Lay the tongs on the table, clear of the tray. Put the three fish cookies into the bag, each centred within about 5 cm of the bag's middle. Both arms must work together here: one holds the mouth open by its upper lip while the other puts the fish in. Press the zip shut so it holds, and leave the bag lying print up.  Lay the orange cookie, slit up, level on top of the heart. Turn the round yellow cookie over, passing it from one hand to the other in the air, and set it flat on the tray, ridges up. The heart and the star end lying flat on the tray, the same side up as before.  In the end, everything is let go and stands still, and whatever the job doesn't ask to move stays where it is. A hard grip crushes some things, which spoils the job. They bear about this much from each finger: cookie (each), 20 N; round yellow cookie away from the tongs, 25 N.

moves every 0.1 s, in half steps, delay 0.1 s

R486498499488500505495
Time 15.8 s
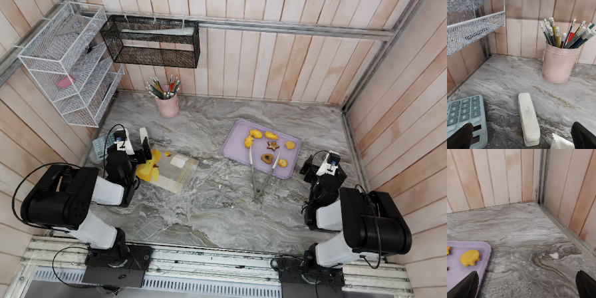C557 R594684359539516591592499460093 L417683380488518598599498512093

R472496497477502512495
R447488495458504522486
R429496495439506530488
R420532479413510536482
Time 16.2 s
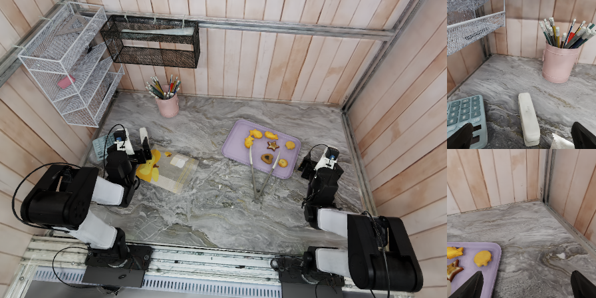C557 R586675362535523591593504463078 L417683380488518598599498512093

R414570462389512540488
R407588446377514542484
R400580437376514544489
R397578429376516544487
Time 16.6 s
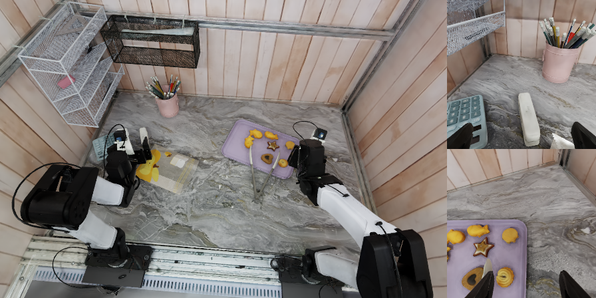C557 R571678365527563573592506461057 L417683380488518598599498512093

R398580419378514544492
R407580412385514541489
R413574410393512540493
R426554419413510532493
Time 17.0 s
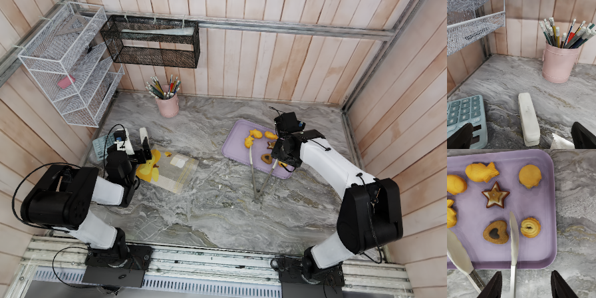C557 R557687363514593535589504455045 L417683380488518598599498512093

R435538432428508527500
R459518444452506519500
R478504454469504511500
R490496463480502504500
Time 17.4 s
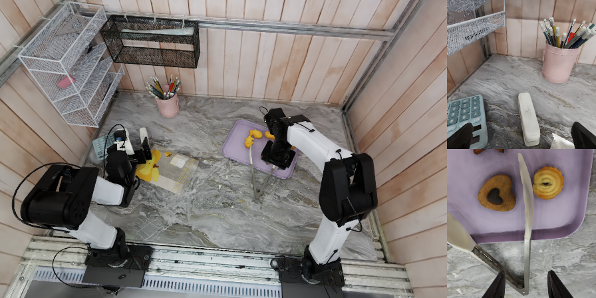C557 R548693357501600505587502451041 L417683380488518598599498512093

R496494474488502501500
R498494480490500499500
R499494484492500499500
R499494486494500499500
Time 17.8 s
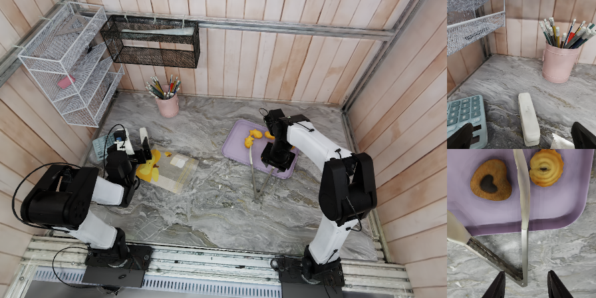C557 R548693355500600501587501451041 L417683380488518598599498512093

R499498490
R499500494
hold
hold
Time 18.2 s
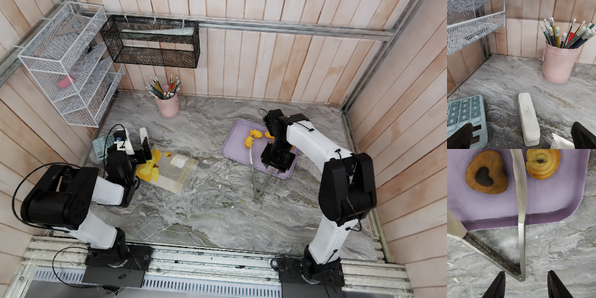C557 R548693353500600499587499451041 L417683380488518598599498512093

hold
hold
R496524498500500500495
R493546495500500500495
R493570495500500500493
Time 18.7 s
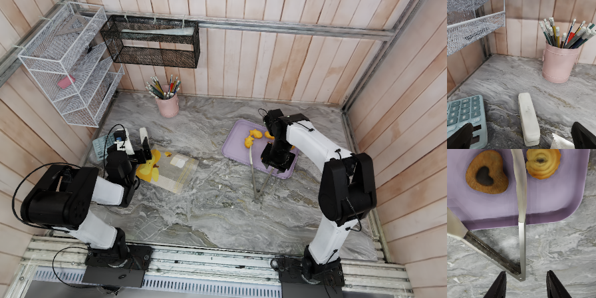C557 R547694353500600499587500451036 L417683380488518598599498512093

R493586495
R496584502502500502495
R497576508
R497550510506500501493
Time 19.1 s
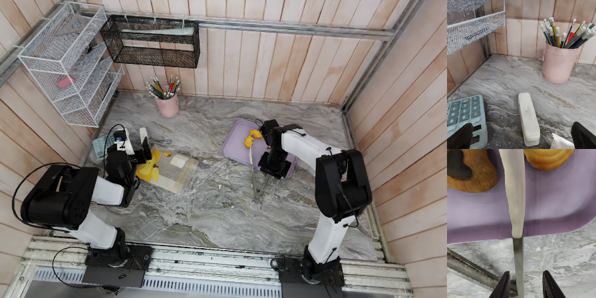C557 R547706351501600496587497451030 L417683380488518598599498512093

R497528510506500501494
R499514508506500501490
R500510502504500502493
R502510498502500500489
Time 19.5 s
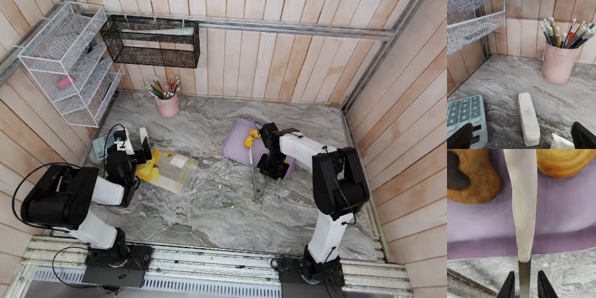C557 R546708353500600499587499451019 L417683380488518598599498512093

R502508496500500500492
R502506498500500500484
R502502500500500500488
hold
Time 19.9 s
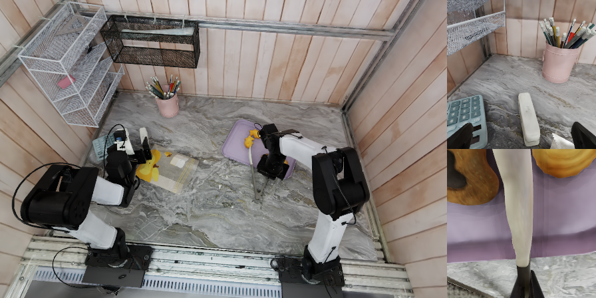C557 R546709352500600499587500451005 L417683380488518598599498512093

hold
R502480498
R502458498
R502430498
R500404502
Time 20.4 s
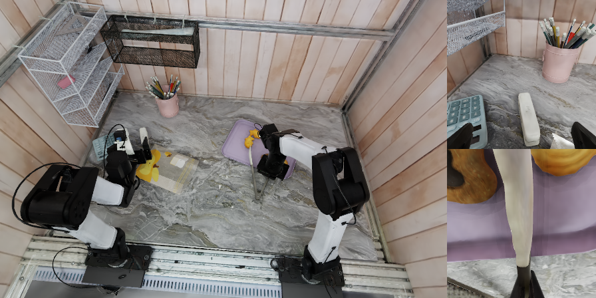C557 R547708351501600497587498451005 L417683380488518598599498512093

R499392506
R500392502
R503424492
R503452488
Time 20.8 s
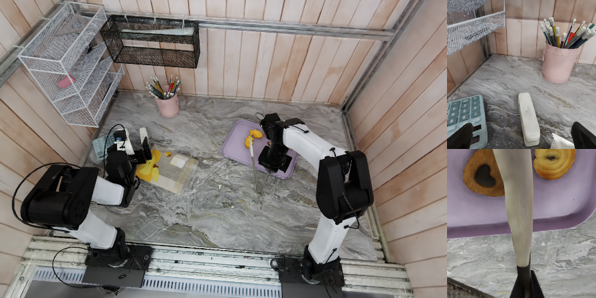C557 R546695354500600500587500451005 L417683380488518598599498512093

R503472488
R501474494
R500474498
R500474500
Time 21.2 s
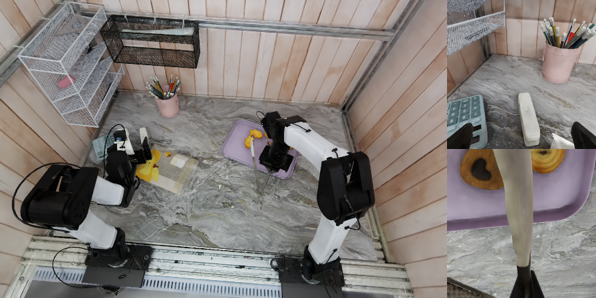C557 R546695352501600497587498451005 L417683380488518598599498512093

R498476502
R498480504
R498490504
hold
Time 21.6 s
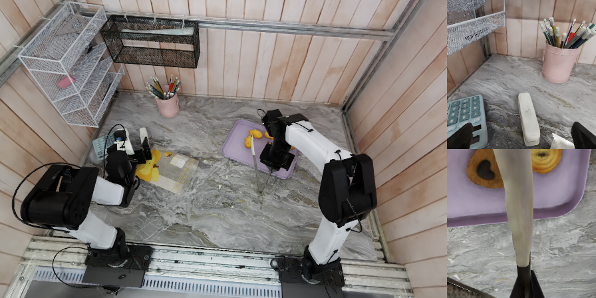C557 R546691352500600499587499451005 L417683380488518598599498512093

hold
hold
R505502489500486500496
R512504479500470500496
R523504462500446500496
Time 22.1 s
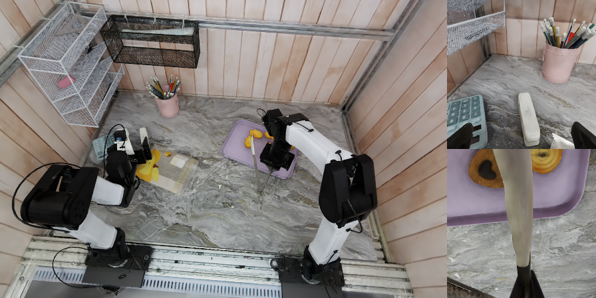C557 R546691352500600499588499453005 L417683380488518598599498512093

R531506447500426500496
R535508445502412500496
R537510446502406500496
R537512448502402500496 L523494488493504513492
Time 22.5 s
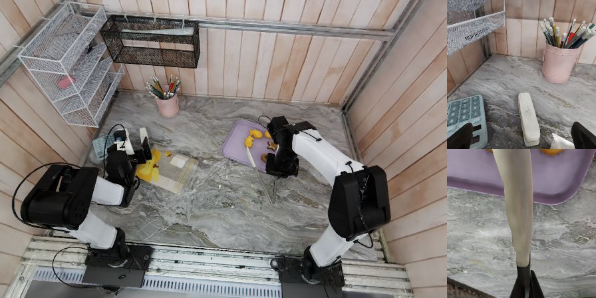C557 R550691343500600498599500483005 L417683380488518598599498512093

R537514448502398500496 L544488476484508524492
R536518452500398500496 L580480452470512547478
R532520457500396500496 L598482435458514566482
R529526461500406500496 L606502426446512583473
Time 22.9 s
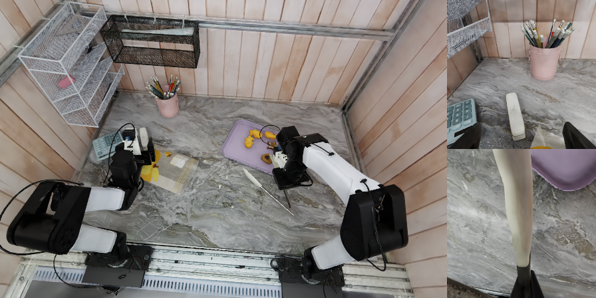C557 R556691333500600499594500534005 L432676375496521598599512501069

R527534461500416500496 L597522421437508596481
R521558472500442500496 L590548413440500590485
R516578480500464502496 L585558404449496581494
R509584493502480502496 L581568404461492572492
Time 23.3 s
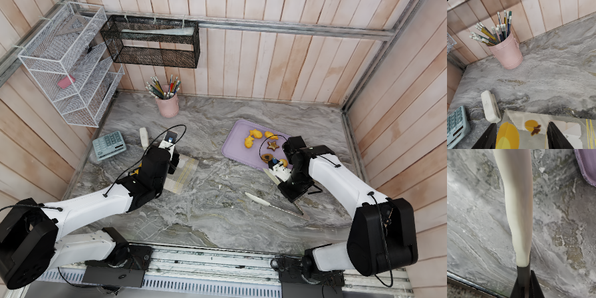C557 R559696328501600498580500560005 L455675365500540592589542482047

R504576504502488502496 L578564408470490563494
R499564512504492502496 L556558429481486550494
R499558512 L537552444488486541500
R501542506 L489550473497486528500
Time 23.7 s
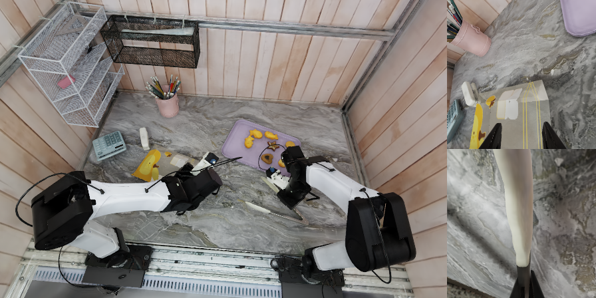C557 R560706327501600499577500564005 L477688350490555583571562467037

R502530502 L461546494502486518500
R502520500498496502514 L454524504505488510500
R503520494496498500512 L467510507507490507500
R503520490494498501526 L481498508509492505500
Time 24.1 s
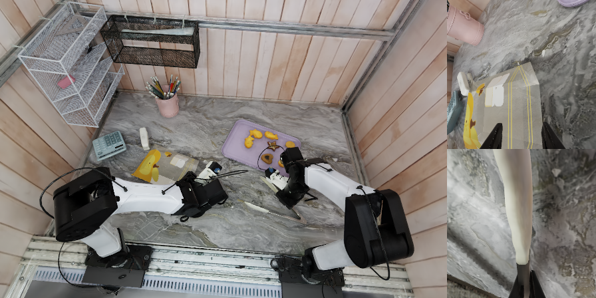C557 R560707328501600501576499564011 L474694348485556581568566467037

R505520489494498501516 L484496505507494505500
R503516490494498501509 L482498506507494505500
R501510494 L482498504507494505500
R500504498 L482498504505494506500
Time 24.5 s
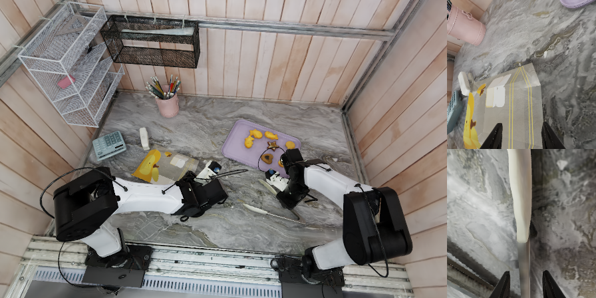C557 R560709327501600499576500565031 L474694348484555582568566469037

R498502498 L486500501503496506500
L490500501
L494500499
L496502498
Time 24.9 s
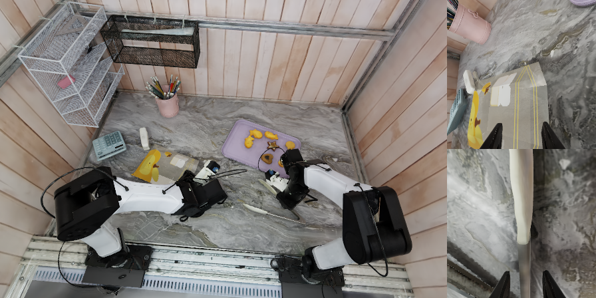C557 R560710327501600499576500565031 L472694349481553583568568472037

hold
hold
hold
hold
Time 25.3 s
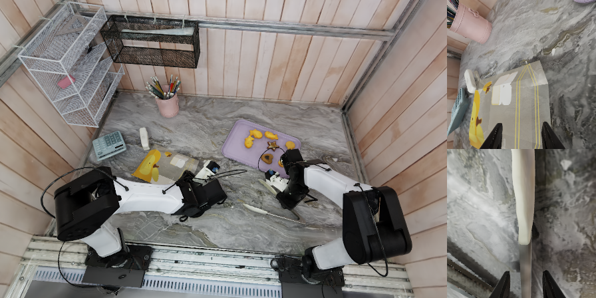C557 R560710327500600499576500565031 L472694349481553583567568472037

R500476500 L488512501500504500500
R500452500 L474522500500508500500
R490418521508508501500 L468530505500510498500
R480392548518518504500 L479520512501510492500
R458394588533538507511 L498514518503510486500
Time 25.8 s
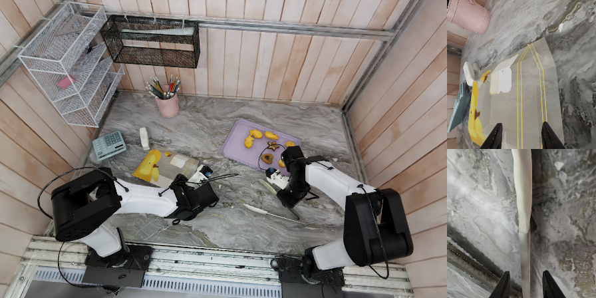C557 R560704329500600500577500564031 L464700348478553582563572470037

R442410614541554510511 L506514520503510486500
R432430635547566512514 L514504517503510488488
R432446653553576511508 L521494514503508488488
R430460671561582512507 L525488510501508488482
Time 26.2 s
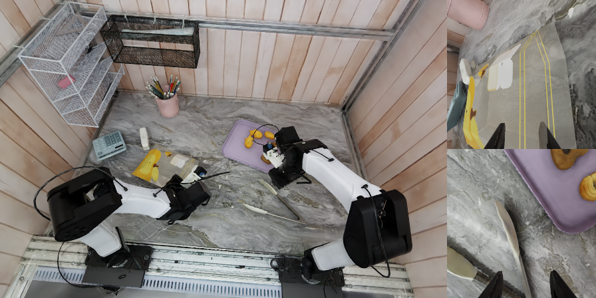C557 R550691345497598518588494547047 L460703350479553582564571471029

R429466683568586514500 L521490506501508490489
R430478691574588515500 L516490504499506492487
R432486697578588517500 L516488504499506492490
R441496680576584517500 L516488504499506492491
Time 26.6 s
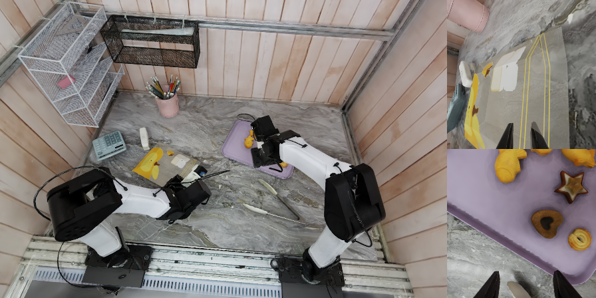C557 R538693368505591541599489512051 L461703351480552583565570471016

R447500666576578517500 L516488504499506492491
R467504624560558515500 L516478504494506478491
R482506588547540512500 L514468505489506467490
R497488557535526509500 L512454503483506451490
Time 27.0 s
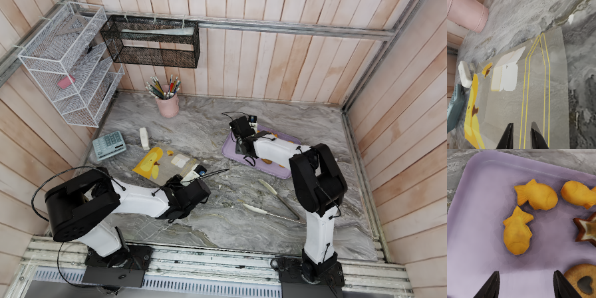C557 R530703387518579559598493479051 L460701351483555582568567470016

R498474544529518507500 L514450499477508444490
R499470532522512504500 L516446495472508438490
R500476524516510502500 L519444490468510437490
R502478520514508501500 L527432489468512433490
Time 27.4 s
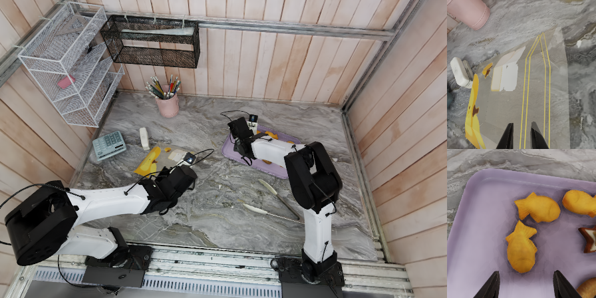C557 R529702390518576563597497475051 L457693352497565576584543467016

R502480520514508501500 L535418491469514429490
R500482518512506501500 L539412490469514425490
R499486512508504501500 L541412486469514423490
R499490508 L543424484471516430490
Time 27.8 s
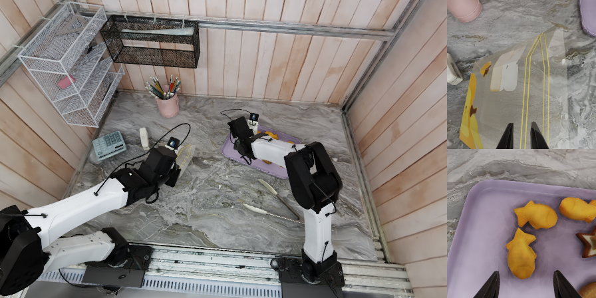C557 R530701392520573566596498472051 L457683353515571569593514465016

R496494504 L544432482476518438490
R496496502 L543448482484518455490
L541458486493516469490
L537462490500514478490
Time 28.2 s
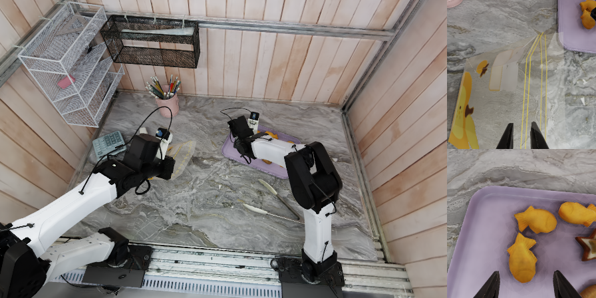C557 R530700393521572567596499471051 L458678352532574559593488465016

L530460495504512482490
L526460500507510485490
L524458502509508485490
L521462506509506487490
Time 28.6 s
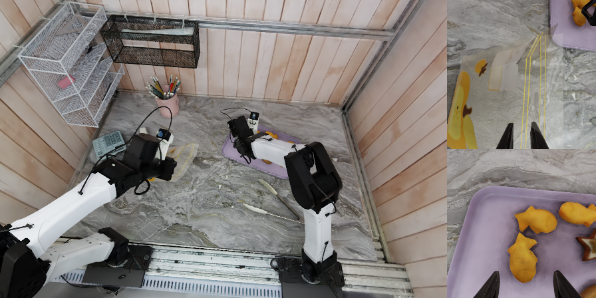C557 R530700393521571567596499471051 L460677351536575556591483463016

L516472504507506491490
L511484505506504495490
L507492505
L502494504
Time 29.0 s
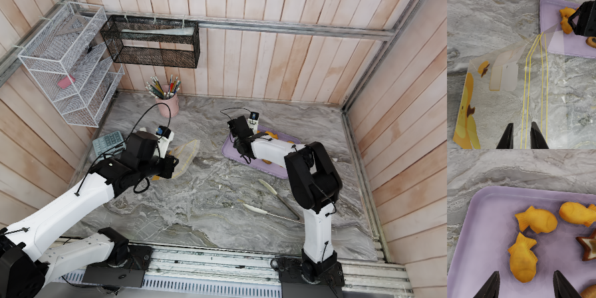C557 R530700393521571567596499471051 L462673351541572557590480461016

L502496504
hold
hold
hold
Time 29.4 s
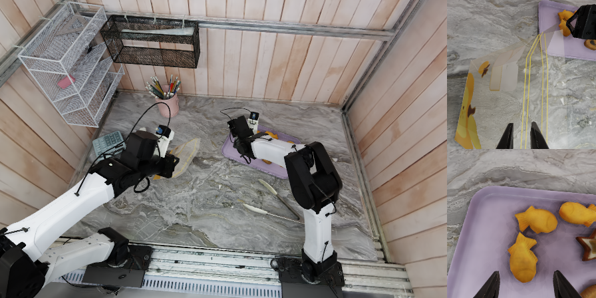C557 R530700393521571567596499471051 L462673352541571558590480461016

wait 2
R497518506500496500500
R495534514500494500500
R496546518500494500500
R500546522
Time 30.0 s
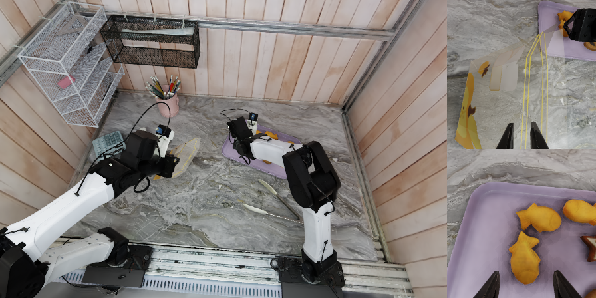C557 R529703393520572566596499473051 L462673352541571558590480461016

R502538522
R504530522506496501500
R506516520506498501495
R507506515504500502495
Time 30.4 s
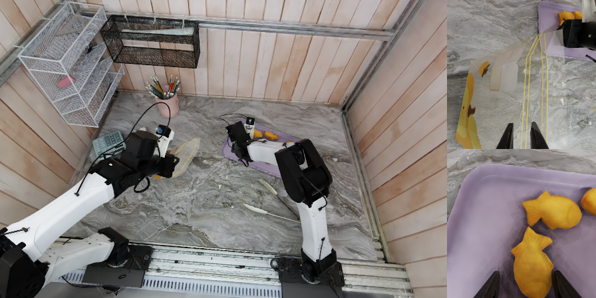C557 R528710395518573566597499475050 L462673352541571558590480461016

R509500509504500500495
R507500507504500500495
R507498507504500500495
R509500505502500500495
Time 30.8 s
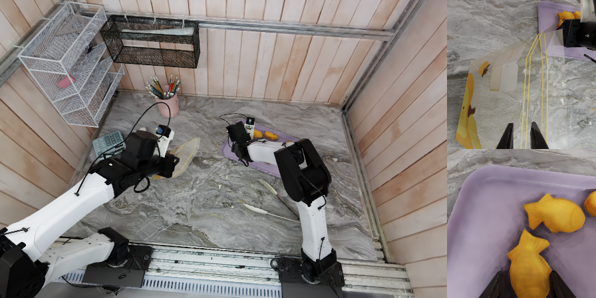C557 R528710396518572567597499475043 L462673352541570558590480460016

R508502503502500500495
R508504501500500500495
R504504498500500500495
R501506494498500498495
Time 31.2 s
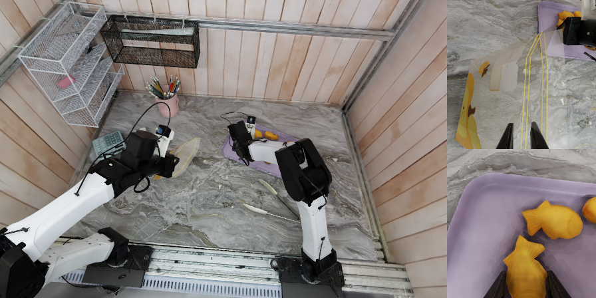C557 R529710397518571568597500475038 L462673352541570558590480460016

R501506494498500498495
R501506494498500498495
R503484494498500498508
R503460494
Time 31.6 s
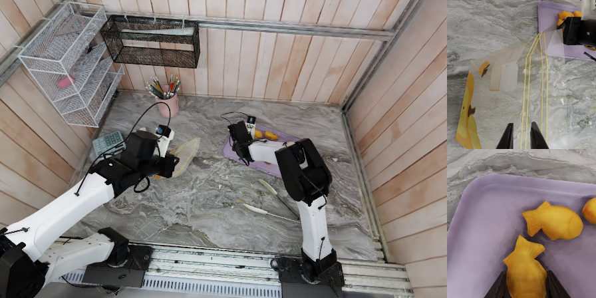C557 R529710397518571568597500475038 L462673352541570558590480460016

R503438494
R502418496
R498418502
R497426508506500503500
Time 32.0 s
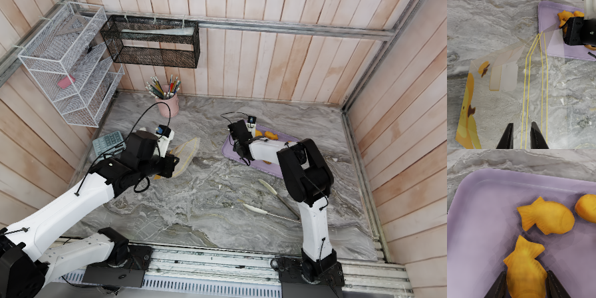C557 R530707395519573565597497475038 L462673352541570558590480460016

R497440508506500503500
R497450508506500503500
R493452509506500503500
R493450511509500505500
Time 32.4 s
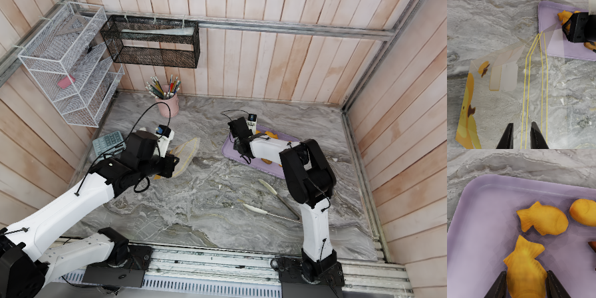C557 R530706395520574564597496475038 L462673352541570558590480460016

R493452513509500505500
R495462511509500505500
R497482506
hold
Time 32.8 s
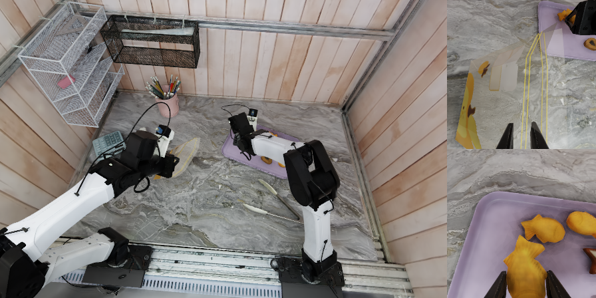C557 R529699396518572567597499475038 L462673352541570558590480460016

R500510498
R500510498
R500508500
R500508498
R500508500
R500508500
R502508500
R502508498
R502510498
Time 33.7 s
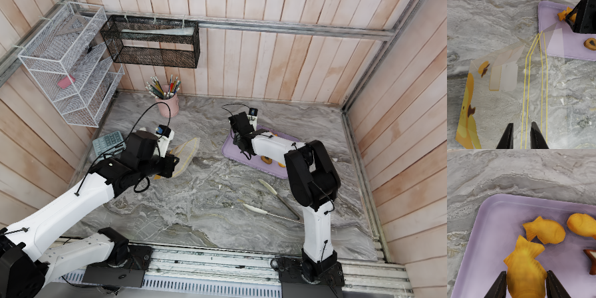C557 R529698397517571568597500475038 L462673352541570558590480460016

R502510496
R502508498
R489498487494488501500 L498500500492500503490
R475486474490474505500 L498500500485500507490
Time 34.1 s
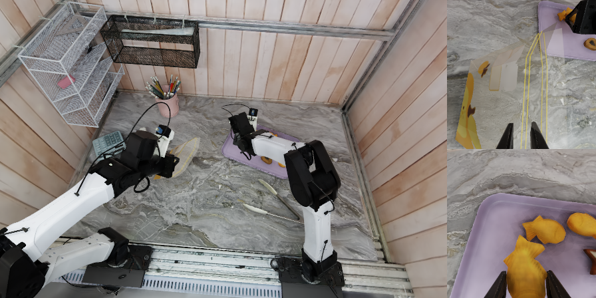C557 R529699397517571568597500476038 L462673352541571557590480460016

R454466454485450511500 L500500498486500505490
R436436440482430518500 L497504492488500503490
R421412433480414524500 L495512488492500503490
R415408428478404526500 L495512488494500503490
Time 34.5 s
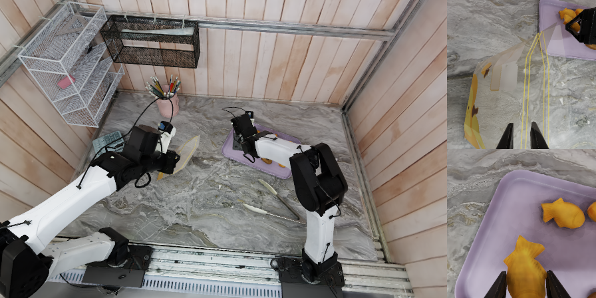C557 R521694389494578562600506503038 L463671353540574555590480461016

R411420412472400525500 L495508492
R405426402470396523500 L495508492
R393414391470394527500 L497508492
R393402381471392529500 L497506494
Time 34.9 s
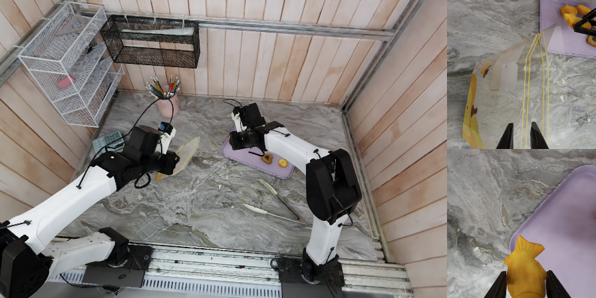C557 R511686381464582545590518539038 L462672352539575554590480461016

R398406377469392529500 L498504496
R400422373464390527500 L498504498
R404460378463408513500
R413484382464426503500
